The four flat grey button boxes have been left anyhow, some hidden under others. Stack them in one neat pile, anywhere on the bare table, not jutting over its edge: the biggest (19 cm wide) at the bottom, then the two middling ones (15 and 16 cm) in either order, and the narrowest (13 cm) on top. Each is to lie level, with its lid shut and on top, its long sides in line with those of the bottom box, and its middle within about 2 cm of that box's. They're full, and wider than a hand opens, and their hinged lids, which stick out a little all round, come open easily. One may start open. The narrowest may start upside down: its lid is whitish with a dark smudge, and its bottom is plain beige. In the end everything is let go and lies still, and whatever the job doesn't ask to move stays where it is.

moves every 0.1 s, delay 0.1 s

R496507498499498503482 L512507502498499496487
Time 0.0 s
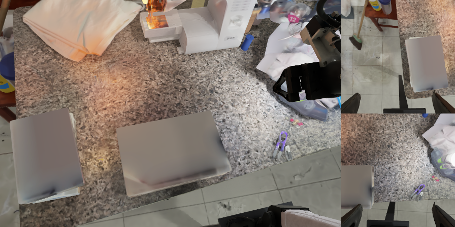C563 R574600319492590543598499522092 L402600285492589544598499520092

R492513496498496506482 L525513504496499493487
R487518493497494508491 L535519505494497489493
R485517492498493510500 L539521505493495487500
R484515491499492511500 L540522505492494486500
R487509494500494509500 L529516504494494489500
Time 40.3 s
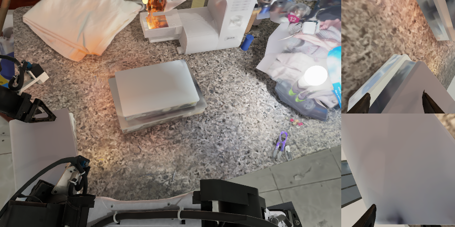C563 R436657271448577538574563474055 L426655322556582505577450461066

R497488507 L498499496
R496488507501501502500 L499499497
R496488507502501502500 L499499498
R496488507502502502500 L499499498
R496488507502502502500 L499499498
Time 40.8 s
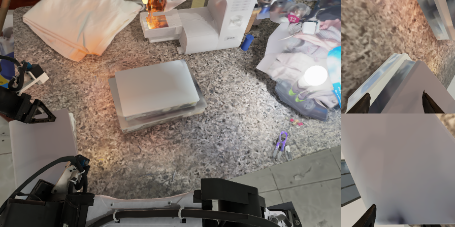C563 R436657271449578537575561474055 L426655321556583505577450461066

R496489507502502503500 L499499498
R496490507502502503500 L499499499
R497491507502502503500
R497491507503502503500
R497492507502502502500
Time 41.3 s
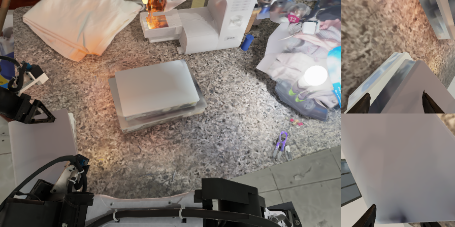C563 R436657271449578536575561473055 L425655321555583505578450461066

R498492507502502502500
R498493506502502502500 L502499499
R499493506502502502500 L502499499
R499493506502502502500 L502498499
R505495519504504500500 L501501491496500500500
R511497532507507499500 L499503483493500500500
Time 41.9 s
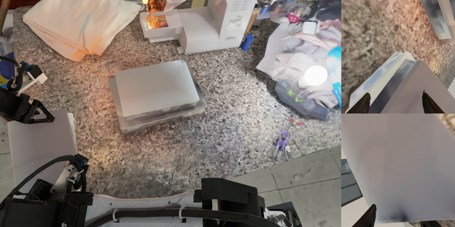C563 R435656271449578536574561473055 L425655321555583505578451462066

R518497536507507499500 L495503476493500499500
R526496540507507500500 L494502470492500497500
R531496541505505500500 L495501470493501495500
R533494541504505500500 L498499472495502493500
R526487537504503502500 L503495478498504491500
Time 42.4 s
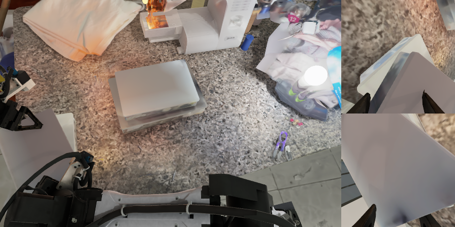C563 R439656274447577536573563473055 L417655315552585505581453465066

R518481530503502504500 L507492484500504490500
R510471521504501505500 L514486491501505490500
R505462516504501506500 L520479495502504489500
R502456509504501506500 L523474497501504490500
R499450506503501507500 L524470501502504490500
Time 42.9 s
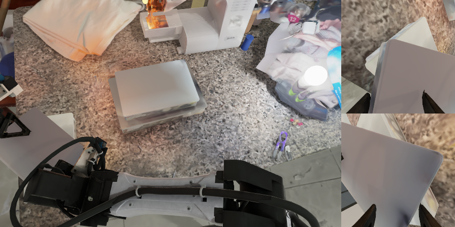C563 R445656282450578538575561472055 L412654310552585504581452465066

R495445505503500509500 L523470504504503490500
R490441502503500511500 L522472508505503491500
R488445499503499512500 L521477508505503491500
R487449498502499513500 L521482508505503491500
R488453497502498513500 L522486507505503491500
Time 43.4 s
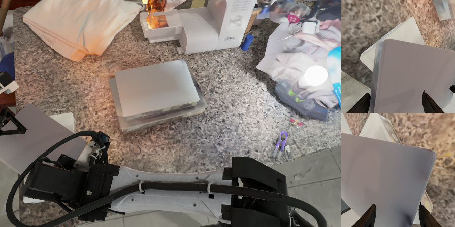C563 R447653284455580540577558472055 L412648309553585503580451466066

R488454496502498513500 L522486506504503491500
R488454496502498513500 L522486506504503491500
R488455496502498512500 L522486506504503491500
R489455496502498512500 L522486506504503491500
R488454496502498513500 L522486506504503491500
R490451495502497513500 L523483506505503490500
R491447495501495513500 L524479506505502489500
R499446498501490514500 L534475506504499487500
R506448500501486514500 L545473506504496484500
R514449504502479514500 L553469509504491482500
R520453505502474512500 L561466511504488480500
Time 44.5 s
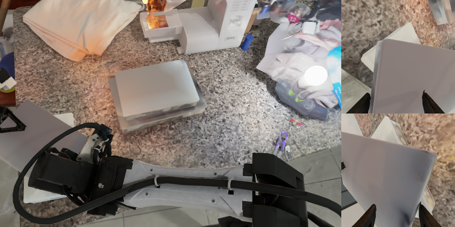C563 R450646287448577538575562477055 L414645310552585508582453467066

R521455502502470512500 L564464511503487478500
R519456496502466512500 L566461510502487477500
R519461492501466511500 L569463511500489477500
R519467488499467510500 L573465512499491478500
R507475477498471509500 L564471508499496479500
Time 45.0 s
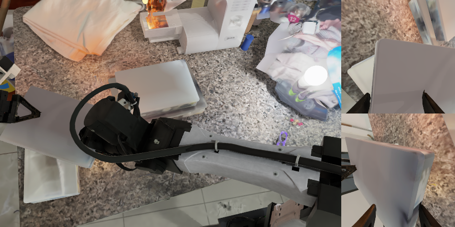C563 R465635302438573530575566494055 L424637316551583524586452482066

R507481475497470509500 L567475507499498479500
R508485474495468510500 L571477508500498480500
R504487471494472510500 L567476506501502480500
R503485471494471511500 L566474505500501482500
R502485471494469511500 L564475509502500483500
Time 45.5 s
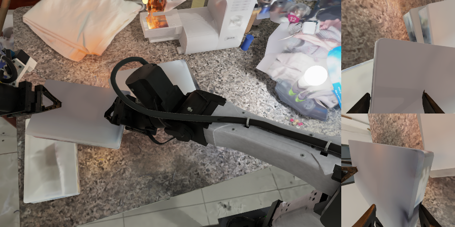C563 R477634312436573524576565504055 L435637321549582529586450495066

R500484469493471511500 L562475508503502484500
R499487473493470512500 L567476507502502483500
R495489476492468514500 L569478509501501484500
R488487473492470514500 L563478507502503484500
R487486475492470515500 L561483510501501486500
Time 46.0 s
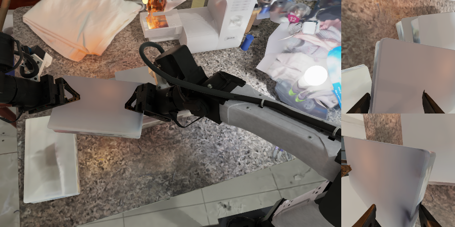C563 R489637321436575516577563510055 L446636325547581534586449505066

R488481476493469517500 L560487517501500487500
R487476476493471518500 L559490517501501488500
R488474481494471519500 L561490517500500489500
R488473483494470520500 L562488521501498490500
R483473481494472521500 L558484522504500490500
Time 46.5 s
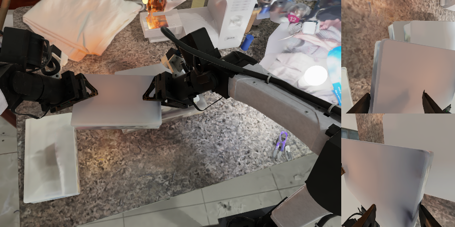C563 R500639330437577506577562515055 L457637329543582537584448516066

R483472484495473523500 L560481523505499490500
R483472485494472524500 L562481524505498490500
R480472482494474524500 L560481523505499490500
R480473486495475524500 L562482523505498490500
R480472487494475525500 L563481524505497491500
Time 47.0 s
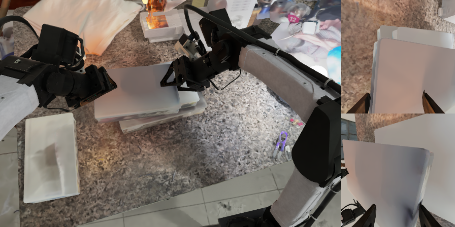C563 R510638341436577499574562524055 L468638335538583542582449527066

R474472484494478525500 L557481522506499491500
R473474487495479526500 L558481522507499491500
R472475487494480525500 L557482523507498491500
R474477492493481525500 L559484525507497492500
R474480494494482525500 L560485523507498492500
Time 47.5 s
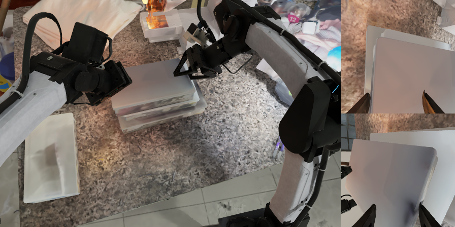C563 R519637350436576493571563532055 L478639340532583545578450537066

R468486486493484525500 L551494516506500493500
R461489478492486525500 L542502511504502493500
R456486471490488524500 L536501509504503493500
R455485469490490523500 L532504510505504494500
R455487469490491523500 L532507509505506494500
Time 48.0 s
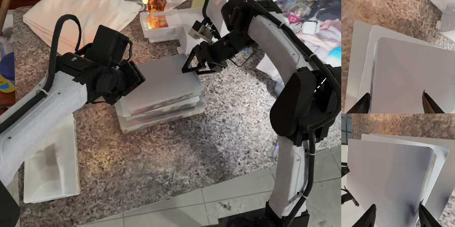C563 R525641356436576490568562539055 L484641343528583548575450544066

R455490467488492522500 L532510506504507494500
R455492464486492521500 L532512502502508495500
R456492463485492521500 L533512501501508495500
R456493462485492520500 L533514500501508495500
R456496462485492519500 L533517500500508495500
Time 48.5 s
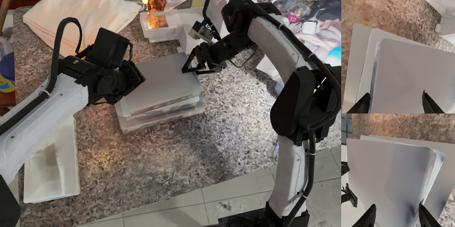C563 R525643357435575491567563540055 L484642344528582550574449544066

R456499461485491518500 L533520498499509495500
R456501460484491517500 L533522497499509495500
R456501460484491517500 L533522497498509495500
R456500460484491517500 L534521495498509495500
R456500460484491517500 L534520495498510495500
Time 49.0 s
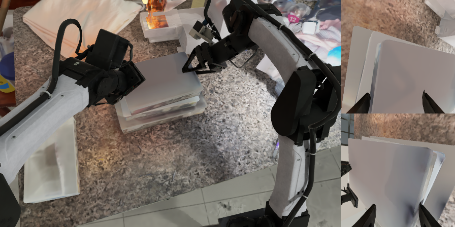C563 R525643357433574491566564540055 L484643345527581551574448543066

R456500460484491516500 L533520495498510495500
R456500460484491516500 L534520495498510495500
R456500460484491516500 L534520495498510495500
R456500460484491516500 L534519495497510495500
R456500460484491516500 L534519495497510495500
R459498465486492515500 L529513499499508496500
R462495470487493514500 L524507503501506497500
R470496475488494512500 L514503505502503499500
R478497480489496510500 L504499508504501501500
R483498483489496510500 L494493506505500501500
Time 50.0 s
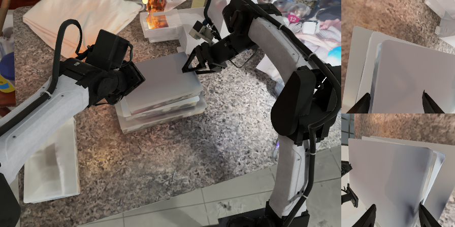C563 R525643357433574491566564540055 L484643345527581551574448544066

R489499486489496510500 L485487504506499501500
R489476484490497510500 L482472503505500502500
R489454482491497509500 L484457504504502502500
R477452474493500510500 L484463508505506502500
R465464468495501510500 L487469513509510500500
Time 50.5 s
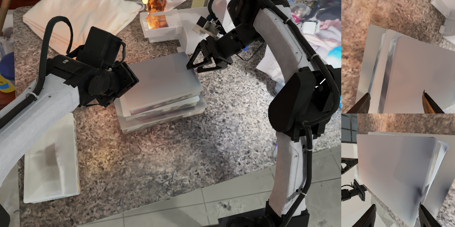C563 R527634355434574487566565538055 L479639341525584549574451546066

R459475454490503509500 L485481511508513501500
R462478454487502508500 L490488509506511502500
R461479450487503508500 L490495506505512502500
R461485448487504507500 L489499504505513502500
R459488441485505506500 L485501503505515502500
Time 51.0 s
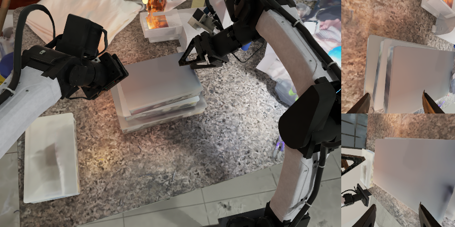C563 R519627349432573494566565538055 L474634342532582548577448537066

R464489446485503505500 L487500505505512502500
R466491446484504504500 L488500505506513502500
R466497445485504504500 L488501504505514502500
R463499439484505503500 L485502504505516503500
R470499445484503503500 L488501505505513503500
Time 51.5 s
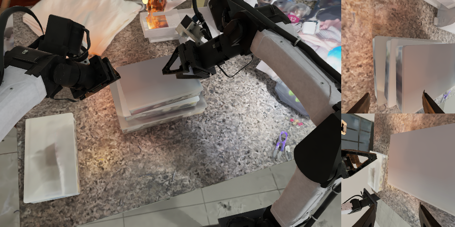C563 R508623338430572499567566532055 L468636340538582544581448527066

R472501446484504502500 L488503504506514503500
R471505445485504501500 L487505503505515502500
R467508438485505500500 L483507502505516502500
R474507444485503500500 L486504504505513502500
R477510446485504499500 L488506503505514503500
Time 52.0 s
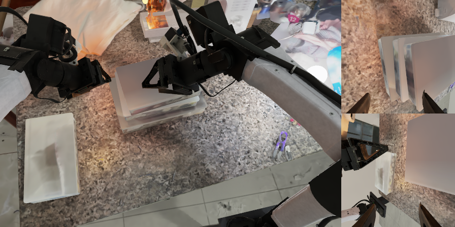C563 R497621326430571503569568526055 L462637339543581540584448516066

R476513446486505499500 L487508503504515503500
R472516440486505498500 L484509504504516502500
R479515446486503498500 L486508507505513502500
R481517449487504497500 L488509509506514502500
R480521448488505497500 L487512508505515502500
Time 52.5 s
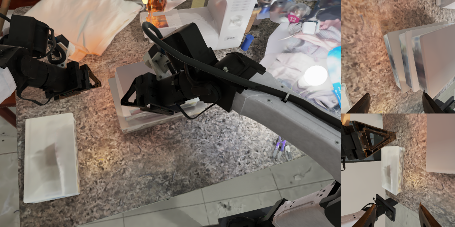C563 R486621314430571507571568518055 L456638336547581534586449505066

R476523442488505497500 L484514508504517502500
R484521449488504497500 L486513512504514502500
R485523451489505496500 L487511514506514502500
R483525450490506496500 L487511512506515502500
R479528444490506495500 L483512511506516502500
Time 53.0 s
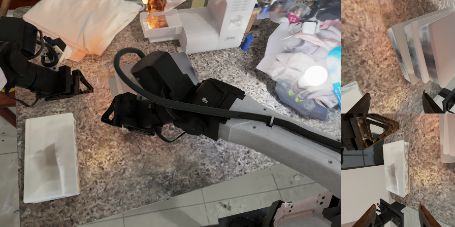C563 R476623303431571512573568511055 L451640334551582526586449494066

R487528453490504495500 L486512513506514501500
R487532457490506494500 L486512512506514501500
R484539456491507493500 L486512510505515501500
R478545450491507492500 L482514510505516501500
R485543457491505492500 L485513512506514501500
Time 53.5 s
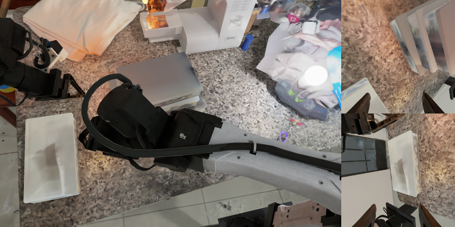C563 R466625292432571519572569504055 L445642332553582519584449483066

R485540462492507494500 L485514511506514501500
R480535463494509496500 L485514508505515500500
R474537458494509496500 L482515508505516500500
R480532463494507496500 L484515510505514500500
R481530466495508497500 L484515509505514500500
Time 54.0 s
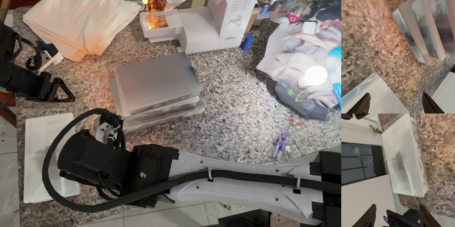C563 R455634282437573527574567494055 L439644330556582511581449472066

R478529466496509498500 L484514508505515500500
R474533461496508498500 L483515508505515500500
R482534464495506496500 L485515509506513500500
R486533468495505497500 L486515509505512500500
R489529471496505497500 L488514509505511500500
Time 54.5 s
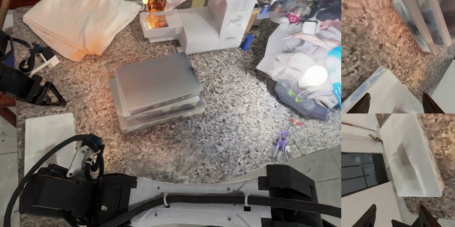C563 R445640276440571536572568485055 L434646328557582503577448462066

R490530470496503497500 L488515510505509500500
R492530469495501496500 L488516509504508500500
R495529470495500496500 L490515509503507500500
R497527471495500496500 L490515509503507501500
R499527471495499495500 L491515509503506501500
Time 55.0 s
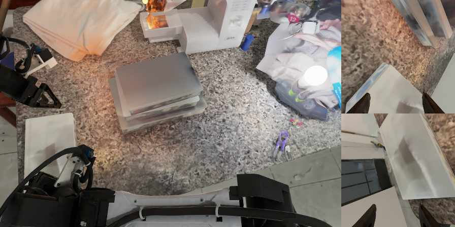C563 R439644274442569542569570480055 L431646327558582499573448457066

R499528471495498495500 L491515509503506501500
R500528472495498494500 L490516509503506501500
R500529472495497494500 L490516509503505501500
R501527472495497494500 L490516509503505501500
R503526473495496494500 L491515509502504501500
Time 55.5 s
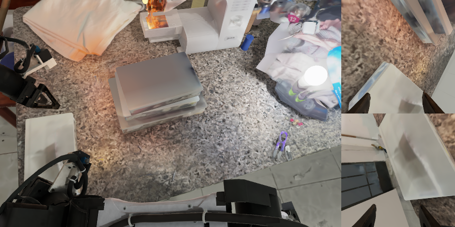C563 R436645272443569545568570478055 L430646327558581497571447454066

R505524473495495494500 L492515509502504501500
R505524474495495494500 L493516509502503502500
R505524474495495494500 L493516509502503502500
R505524474495495494500 L493516509502503502500
R505522477495495495500 L494514507502502501500
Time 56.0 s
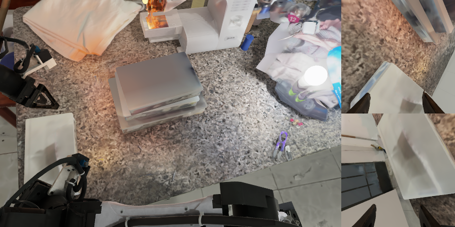C563 R436647270444569545568570478055 L430647327558581496571447453066

R505517485495496496500 L495508505
R505513493497498497500 L498502503
R505511497498499497500
R504508499
R503504500
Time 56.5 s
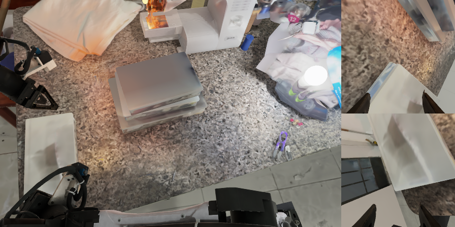C563 R437650266444573540571567477055 L428650329557582497570449451066

R502502500
hold
hold
hold
R501510501501499499505 L500508498499500500510
R503520501501499498505 L499515496499499500510
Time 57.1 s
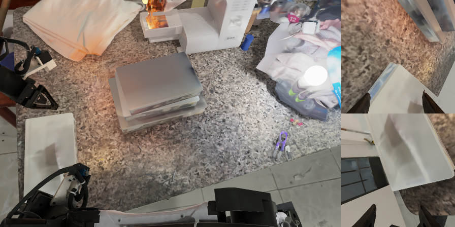C563 R437652265445574540572566477056 L428650329557582498571449450068

R499528503 L500524492498499500506
R494531504 L501525488
R492534506 L501519488
R492532506 L501511489
R494527506 L501504491
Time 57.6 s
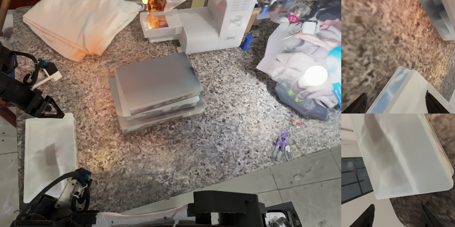C563 R436664265446574539572565477059 L428663328557582496570448451074

R492512508500499500500 L501494492502499500500
R489499509501499501500 L501486492
R490498511 L501482491
R490498514 L501484491
R492496516501500501500 L501487491
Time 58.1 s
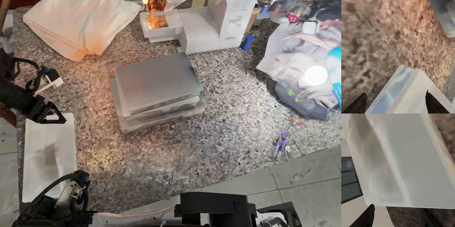C563 R434668265445574539572565478060 L429665326558582496570448452075

R493494517 L501490492501500501500
R493493519 L501491492
R493492520503502502500 L501493491500500500500
R493490521503502502500 L502494490499499500500
R493489519503502502500 L502495489
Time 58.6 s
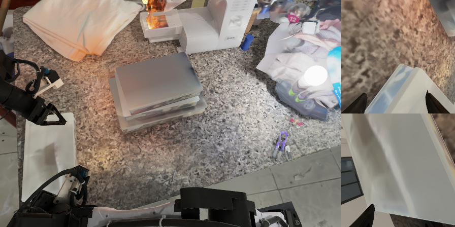C563 R433667268445574538572565477060 L429666325557582497570449451075

R492489516503501502500 L502495489
R492489513503501502500 L502495490
R492489510503500502500 L502495490
R492489510503500502500 L501495491
R492489510503500502500 L501495491
R492489510503500502500 L501495491
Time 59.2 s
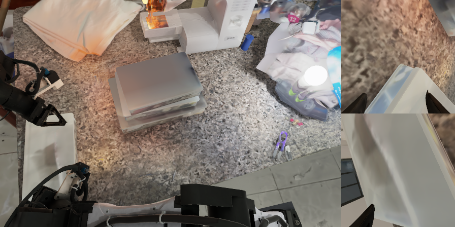C563 R433667270445574539572565477060 L429666325557582498570450450075

R493489510503501503500 L501495491
R495490511503502503500 L501496493497500500500
R496490512503503503500 L502496493
R496490511503503503500 L502496495
R497491511503503502500 L502496496
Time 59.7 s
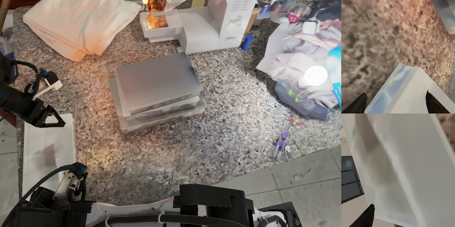C563 R432667269445575537573565478060 L428666324557582498571450450075

R497491512503503502500 L502496496
R498490512504503502500 L502496496
R498491512504503502500 L502496496
R499491512504503502500 L502496496
R499490509502502501500 L500494498499499500500
R500489507500501500500 L499493500501499500500
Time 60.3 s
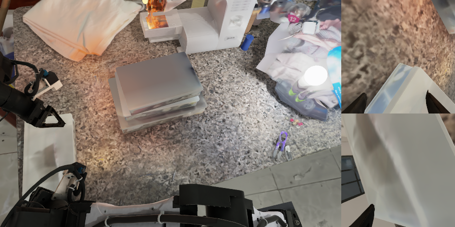C563 R432667269445575537573565478060 L428666324557582498571450450075

R500488507 L498493500
R499489507 L500493501
R499490507 L501493501
R499490507 L501493501
R499490508 L500493501
R499490507 L500493501
R499490507 L501493502
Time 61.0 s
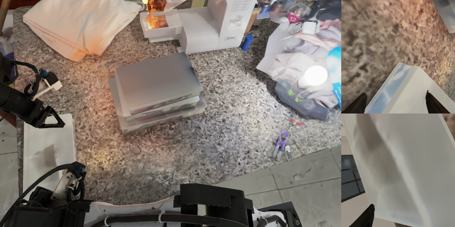C563 R432667269446576536574564478060 L428666323556583497571450450075

R499491507 L501494502
R499491506 L501496502
R499491506 L501497502
R499492506 L501497502
R499492505 L501498502
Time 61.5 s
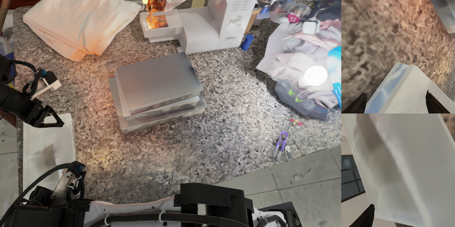C563 R432666269446576536574564478060 L428665323556583498571450451075

R499492505 L501498502
R499492505 L501498502
R504490517504504501500 L500500493497499500500
R508487530506506501500 L499502485494499500500
R515485534506506502500 L494503478493499499500
R523483536506506503500 L490507470491500498500
R527482535506505504500 L488507468492501497500
R527481533505504504500 L488506469493502496500
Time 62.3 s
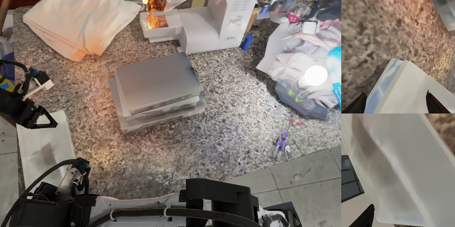C563 R435666272445576535574564478060 L423663321556583500573451452076

R519474529504503506500 L493501475496503495500
R511467524504502509500 L498496481499504494500
R502456517504501511500 L506489486500505494500
R496445511505501512500 L513484489500504493500
R493441506504501511500 L517481492499504493500
